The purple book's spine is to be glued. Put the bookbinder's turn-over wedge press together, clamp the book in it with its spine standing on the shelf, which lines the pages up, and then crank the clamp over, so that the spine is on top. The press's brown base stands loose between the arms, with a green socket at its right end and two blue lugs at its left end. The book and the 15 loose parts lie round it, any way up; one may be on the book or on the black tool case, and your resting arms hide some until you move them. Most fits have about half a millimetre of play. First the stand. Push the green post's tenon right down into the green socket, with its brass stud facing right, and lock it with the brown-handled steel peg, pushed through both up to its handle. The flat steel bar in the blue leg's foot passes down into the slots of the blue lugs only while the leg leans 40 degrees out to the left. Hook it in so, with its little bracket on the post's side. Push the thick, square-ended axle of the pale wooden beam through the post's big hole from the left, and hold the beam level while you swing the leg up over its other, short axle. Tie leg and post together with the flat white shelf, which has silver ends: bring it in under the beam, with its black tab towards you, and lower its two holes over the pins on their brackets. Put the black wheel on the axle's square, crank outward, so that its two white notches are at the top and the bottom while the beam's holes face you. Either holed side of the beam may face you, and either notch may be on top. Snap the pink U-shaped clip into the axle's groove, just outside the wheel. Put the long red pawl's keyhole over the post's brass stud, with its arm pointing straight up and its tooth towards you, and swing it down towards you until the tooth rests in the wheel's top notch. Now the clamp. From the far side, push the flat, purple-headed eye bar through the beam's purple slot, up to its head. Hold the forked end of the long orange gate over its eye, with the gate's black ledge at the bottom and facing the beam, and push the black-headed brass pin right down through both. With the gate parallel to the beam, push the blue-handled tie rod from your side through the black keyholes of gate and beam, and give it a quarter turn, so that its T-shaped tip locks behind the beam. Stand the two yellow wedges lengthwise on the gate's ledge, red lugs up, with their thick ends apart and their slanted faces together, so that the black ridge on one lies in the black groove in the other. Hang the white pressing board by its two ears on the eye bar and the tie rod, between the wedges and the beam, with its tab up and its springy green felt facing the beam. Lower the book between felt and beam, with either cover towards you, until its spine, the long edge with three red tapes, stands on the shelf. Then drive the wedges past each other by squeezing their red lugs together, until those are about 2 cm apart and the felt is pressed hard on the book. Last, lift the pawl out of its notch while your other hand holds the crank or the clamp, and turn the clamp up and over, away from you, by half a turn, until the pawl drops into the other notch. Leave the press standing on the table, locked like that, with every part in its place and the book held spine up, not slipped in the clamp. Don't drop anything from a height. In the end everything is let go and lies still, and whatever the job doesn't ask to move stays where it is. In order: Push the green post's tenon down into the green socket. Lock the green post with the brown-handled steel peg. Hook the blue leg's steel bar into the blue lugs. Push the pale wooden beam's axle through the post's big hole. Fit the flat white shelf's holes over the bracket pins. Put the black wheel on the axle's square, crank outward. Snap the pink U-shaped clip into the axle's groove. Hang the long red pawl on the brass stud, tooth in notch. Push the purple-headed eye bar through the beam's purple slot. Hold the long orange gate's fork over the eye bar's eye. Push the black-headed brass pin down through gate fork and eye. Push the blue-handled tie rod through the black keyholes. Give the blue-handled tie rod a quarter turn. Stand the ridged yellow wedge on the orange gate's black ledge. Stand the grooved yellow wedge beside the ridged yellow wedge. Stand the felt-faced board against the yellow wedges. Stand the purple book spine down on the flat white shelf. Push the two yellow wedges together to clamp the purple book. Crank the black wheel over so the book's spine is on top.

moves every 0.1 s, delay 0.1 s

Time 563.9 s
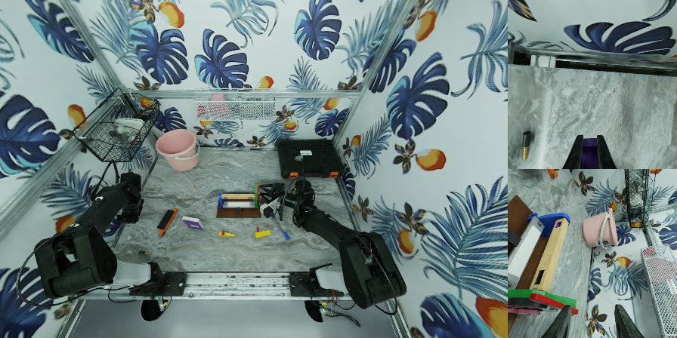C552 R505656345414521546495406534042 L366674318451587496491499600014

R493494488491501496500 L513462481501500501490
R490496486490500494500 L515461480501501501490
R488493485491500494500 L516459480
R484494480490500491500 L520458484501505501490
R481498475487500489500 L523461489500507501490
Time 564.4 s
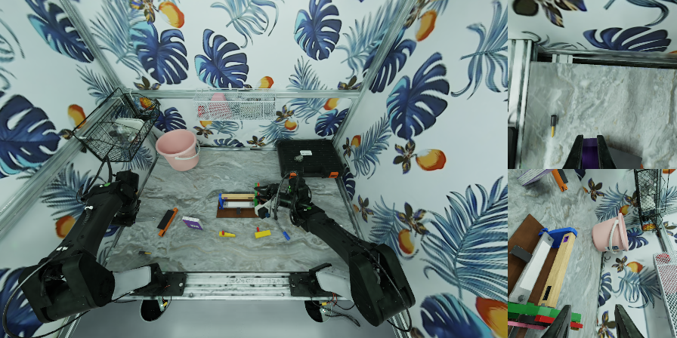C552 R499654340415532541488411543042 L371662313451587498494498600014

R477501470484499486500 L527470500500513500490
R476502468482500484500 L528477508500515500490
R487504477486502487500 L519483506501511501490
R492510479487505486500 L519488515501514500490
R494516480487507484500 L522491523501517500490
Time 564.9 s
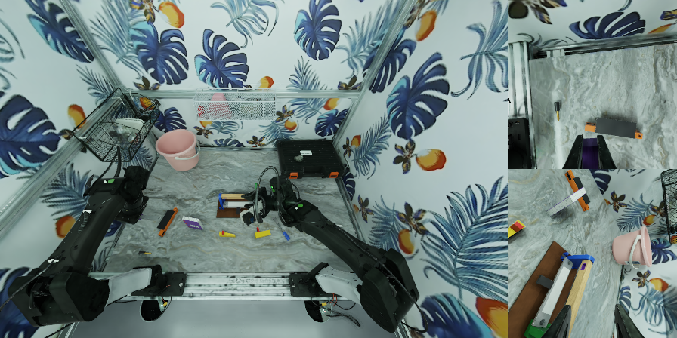C552 R488654330419550531473422556042 L381656315452587506511500599014

R495512485490506487500 L518492522501515500490
R498515490495510487500 L521493527502518500490
R505522495498515485500 L523493531503520499490
R506519498499513488500 L520492528504517499490
R507523498502515487500 L524492532504519498490
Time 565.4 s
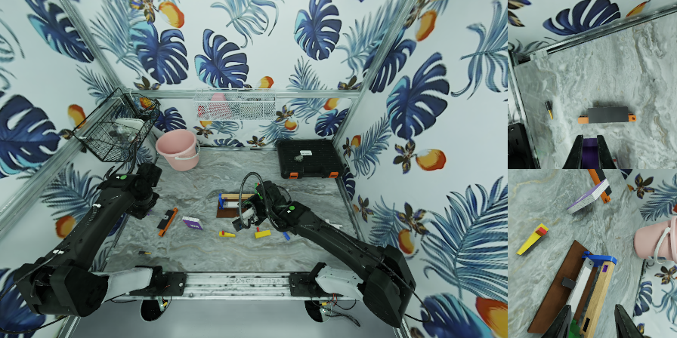C552 R484659323431565532465431563042 L389657324454588514534503594014

R509527501504518486500 L526492535504521498490
R508524500504515488500 L522492530504518498490
R508525501506516489500 L525493533504520498490
R509525504509519489500 L528492535504522498490
R507519503508516492500 L524491531504518498490
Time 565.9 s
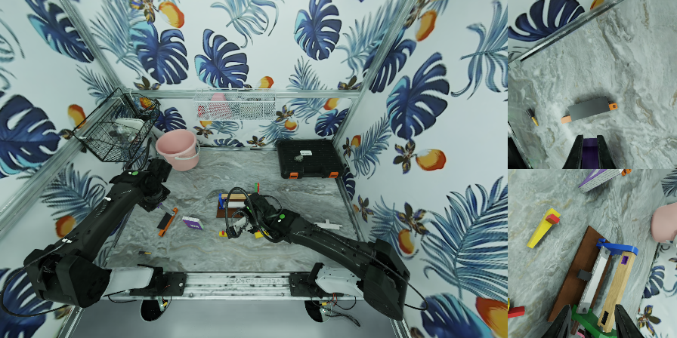C552 R486669322449573545464434566042 L396658333458588522554504584014

R506520503511516492500 L527491535504520497490
R507518506514518493500 L529491537504522497490
R506514506513515495500 L525491531505519497490
R505516504515515496500 L529491534505521497490
R506514506518517497500 L530491536504523497490
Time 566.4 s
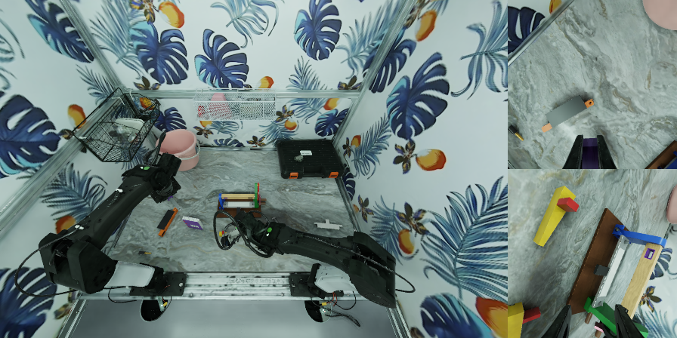C552 R486678320465573559464431563042 L404659343465589531571504570014

R504510505515514498500 L527490532504519497490
R505512504517514498500 L530491535505521497490
R505511506520516499500 L532490536505523496490
R505509505517513500500 L528489533505519496490
R505502505512510501500 L533491534505519496490
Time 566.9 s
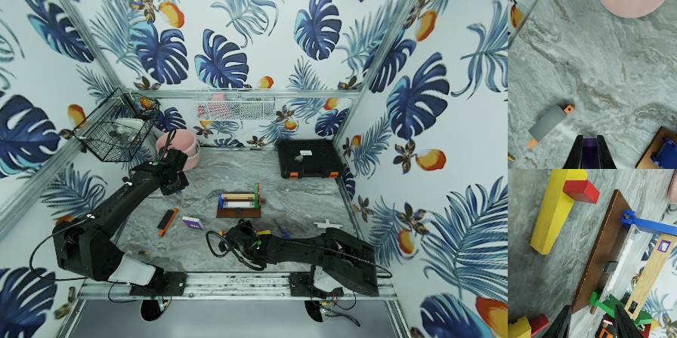C552 R486688318479564574465424555042 L413660353474590536586504551014

R505491509509508504500 L537493534505519497490
R503489508507505505500 L536493531506518497490
R503492506505504503500 L538495532506516496490
R504495504503503502500 L540496531506515496490
R504496503502502501500 L542496532506515496490
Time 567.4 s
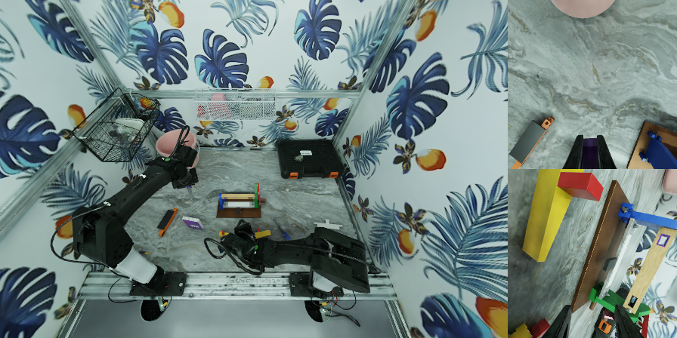C552 R486686320482558579470420551042 L424664362482590540594504534014

R504498502 L545498531506514496490
R502498501 L545500530506512496490
R501498500 L547500531507512496490
R500497500 L537496525507509496490
R500497500 L537496524506509496490
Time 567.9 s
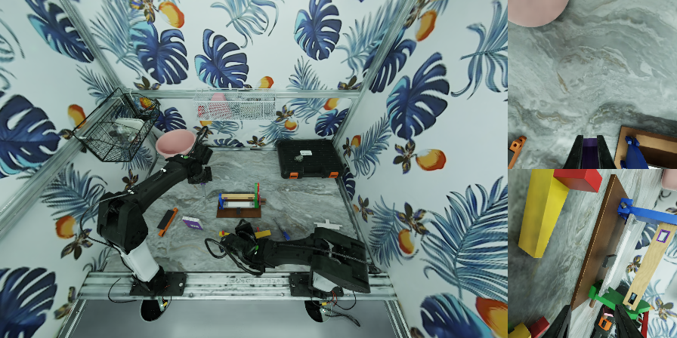C552 R487686320482557580470419551042 L438670370488590542598504520014

L539496526506508496490
L542497528507509495490
L545501526506510496490
L543501524505510496490
L533495521506507496490
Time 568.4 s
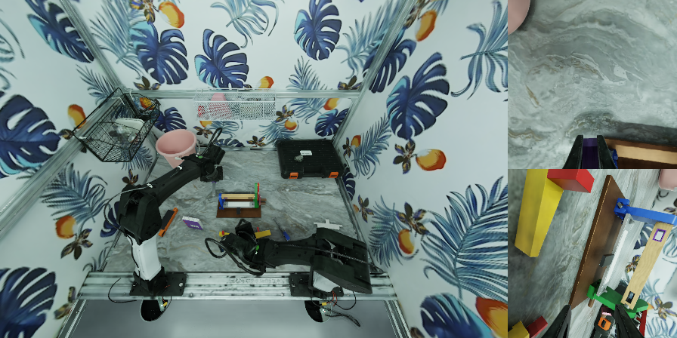C552 R487685320482557580471419551042 L450675376492590544599504511014

L531493520506506495490
L529493518505506496490
L526491518505505495490
L526495515504506496490
L523498511504505496490
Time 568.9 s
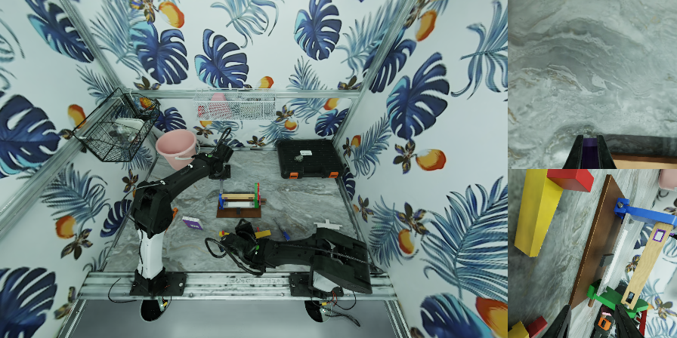C552 R487685320482557580471419551042 L457676380495589546600503506014

L523499512504505496490
L523499510503505496490
L519499508503504496490
L515497506503503496490
L513496505504503496490
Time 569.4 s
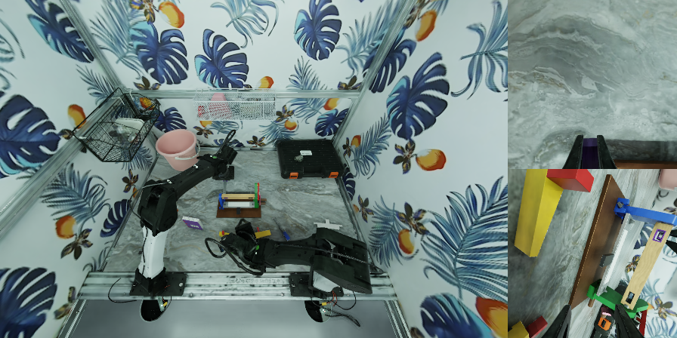C552 R487685320482557580471419551042 L461680382496589545600503503014

L512498503504503496490
L511500502503503496490
L510497502503502496490
L510491504504502496490
L510489505504502496490
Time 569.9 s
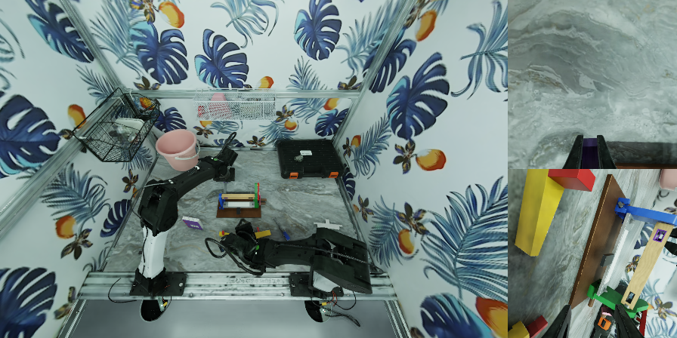C552 R487686320482557580471419551042 L461682381497589546600503502014

L510490504504502496490
L510490503504502496490
L509491503503502497490
L506491502502501497490
L503491502
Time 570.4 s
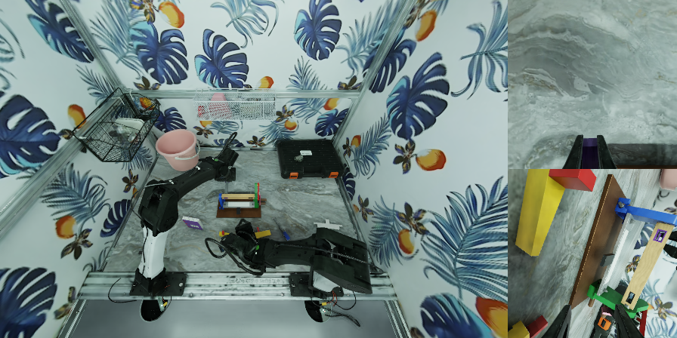C552 R487686320482557580471419551042 L463682382499588547600501501014

L501491502
L500492502
L500492502
L500492502
L500494502
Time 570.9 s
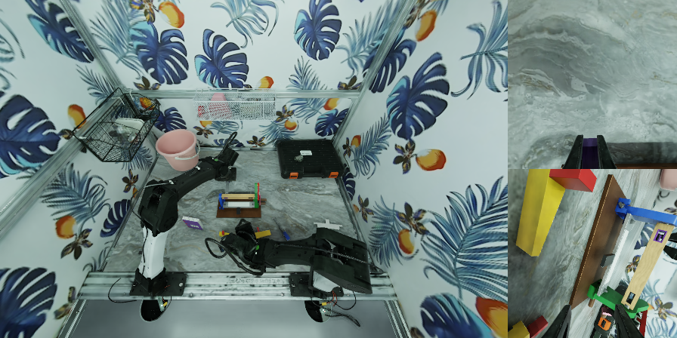C552 R487686320482557580471419551042 L464681382500588547600499501014

L500496501
L500497501
L500497501
L500498501
hold
hold
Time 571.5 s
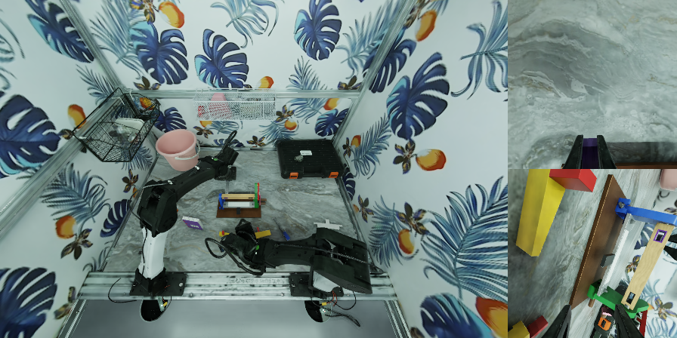C552 R487686320482557580471419551042 L464680382501588548600499501014

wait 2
L500500500499501501490
L500499501498502500490
hold
L500504498497502501490
L498509497497501502490
L497510497497501502490
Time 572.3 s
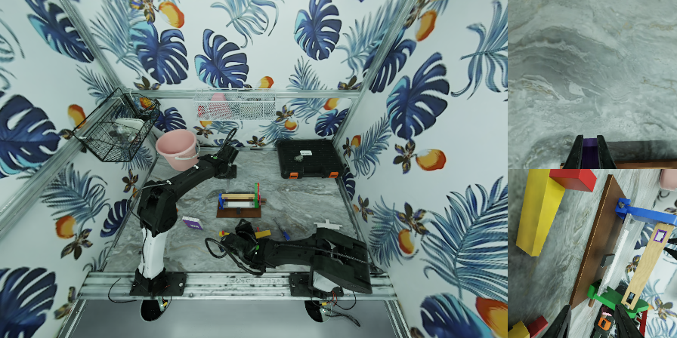C552 R487686320482557580471419551042 L465678383502587549600498499014

L498509498
L498508499
L498508499
L498507499
L498507500
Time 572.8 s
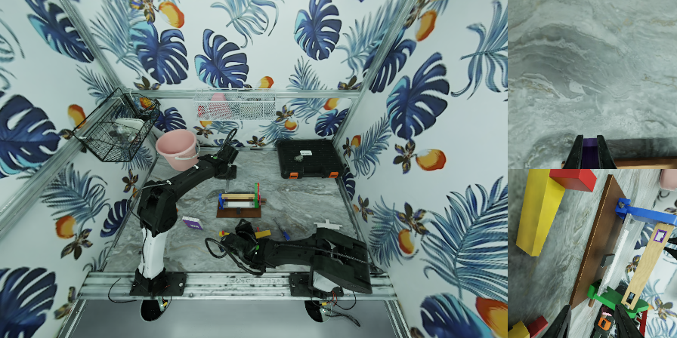C552 R487686320482557580471419551042 L465678382502588548600498498014

L498507500
L499507500
L499507499
L500506499
L500504499
L500503499
L500502499
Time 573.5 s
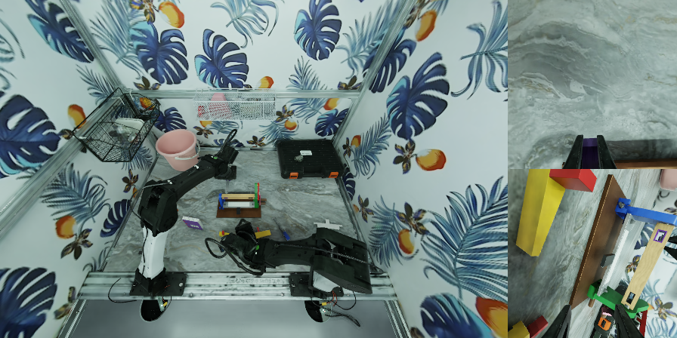C552 R487686320482557580470419551042 L465679382502588547600499499014

hold
hold
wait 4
L500500500
L499500501502499500490
hold
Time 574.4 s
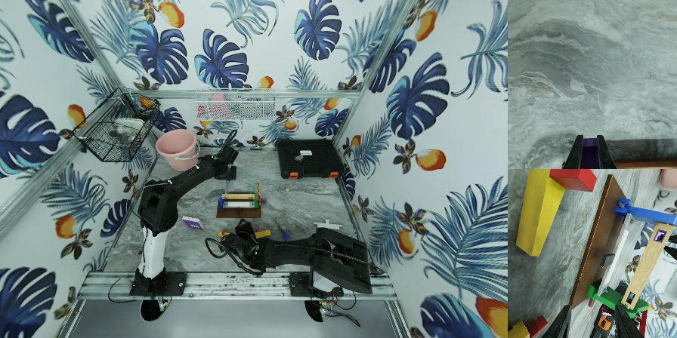C552 R487686320482557580470419551042 L464680382501589546600499499014

L500498501
L500493503503500499490
L501492503503500499490
L500493502
L500493502
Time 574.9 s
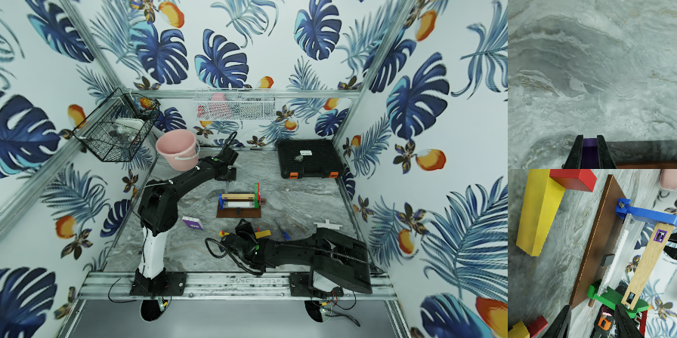C552 R487686320482557580470419551042 L464681382501588547600499499014

L499493501
L499493501
L499493500
L499494500
L499494500
L500494500
L500496501
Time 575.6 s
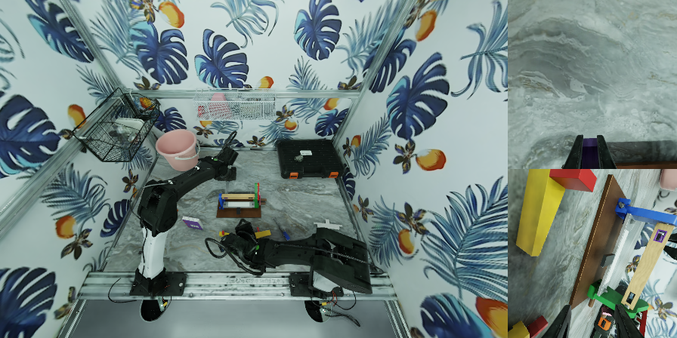C552 R487686320482557580470419551042 L464680382501588548600499499014

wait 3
L501500499
L501500497
L501500496
L501500495
L501500496
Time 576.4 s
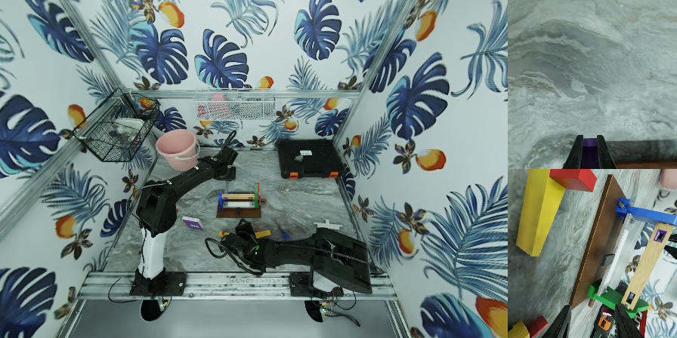C552 R487686320482557580470419551042 L464680381501588548600499499014

L501501497
L502501498
L502501498
L502501499
L502501499
L502501498
L502501497
L501501497
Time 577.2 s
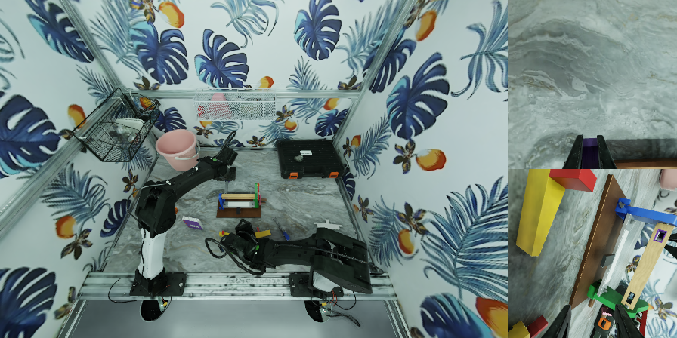C552 R487686320482557580470419551042 L464680381501588548600499499014

L501500497
L500499498
L500499498
L501499497
L500499496
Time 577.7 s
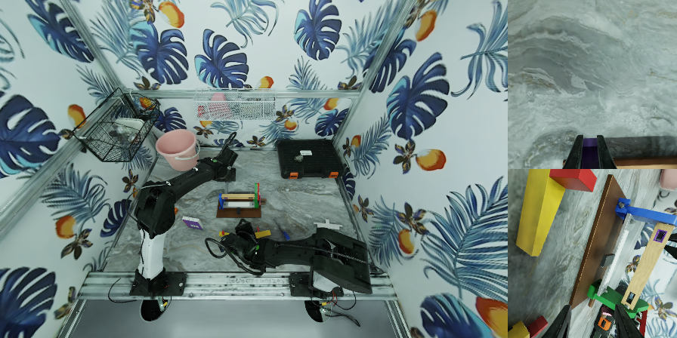C552 R487686320482557580470419551042 L464680380501588548600499499014

L500500497
L500500498
hold
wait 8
L500501495
L500501491
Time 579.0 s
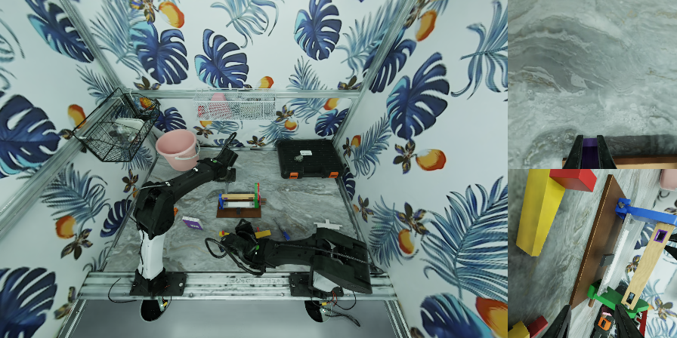C552 R487686320482557580470419551042 L464680379501588548600499499014

L500501487
L499500487
L499499489
L499499490
L499499490
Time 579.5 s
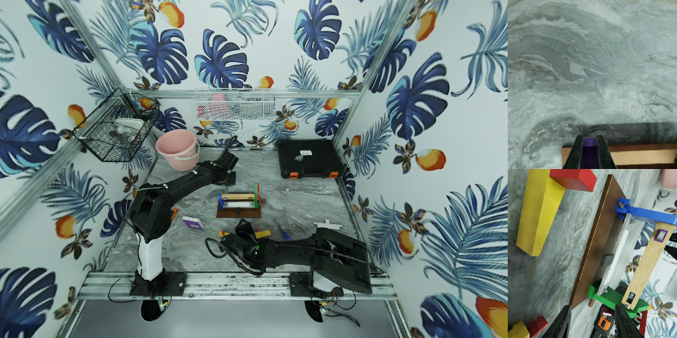C552 R487686320482557580470419551042 L464680373501588547600499498014

L499499490
L499499491
L499499491
L500499491
L500500491
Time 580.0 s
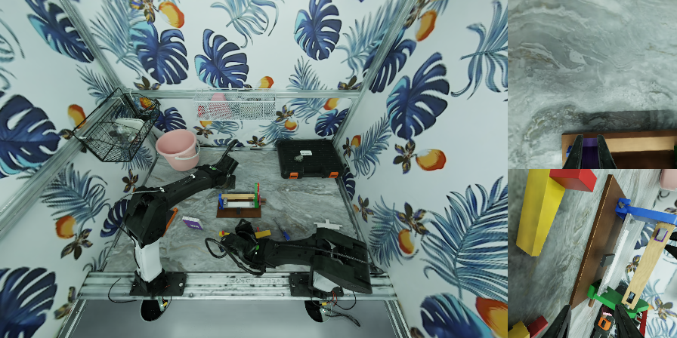C552 R487686320482557580470419551042 L464681368501588547600499498014

L500499491
L500500491
L500499492502498499490
L500500493502498499490
L500499495
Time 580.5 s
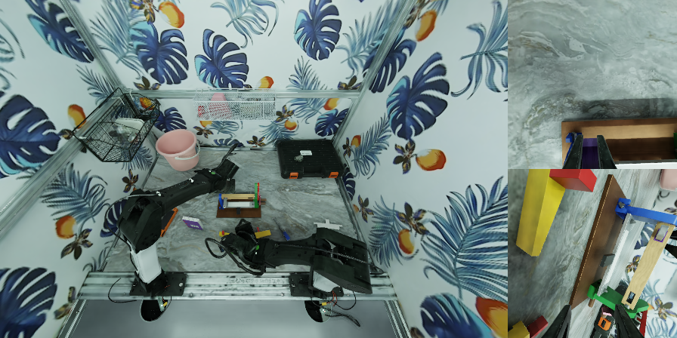C552 R487686320482557580470419551042 L464681363501588547600500499014

L500500496
L500500496
L500500496
L500500496
hold
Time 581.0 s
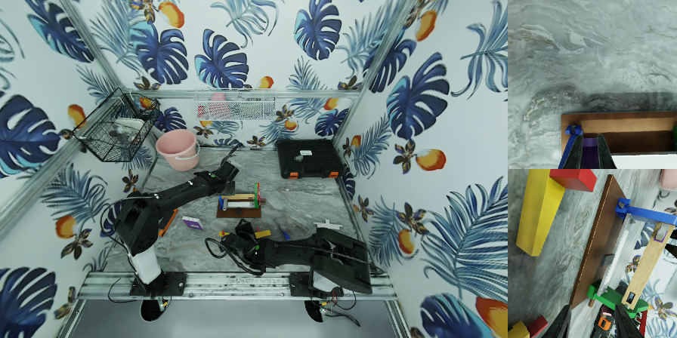C552 R487686320482557580470419551042 L464680361501588547600499500014

hold
hold
hold
hold
hold
